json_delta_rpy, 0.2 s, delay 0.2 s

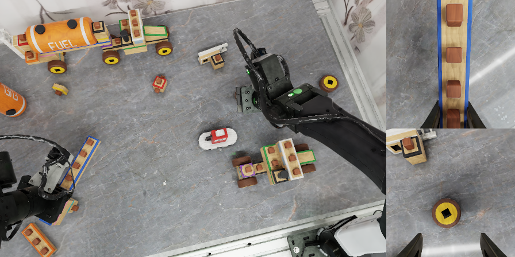R 405 -213 71, 48 -4 -88, -8 -100 0, 71. L 259 303 91, 19 -17 -97, -60 -80 3, 31. Camera 162 7 759, 26 -6 -96, -22 -98 0

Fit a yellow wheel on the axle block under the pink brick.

{"right": {"position": {"x": 1.7, "y": 0.1, "z": -4.3}, "grip": 0.77}, "left": {"grip": 0.00}}
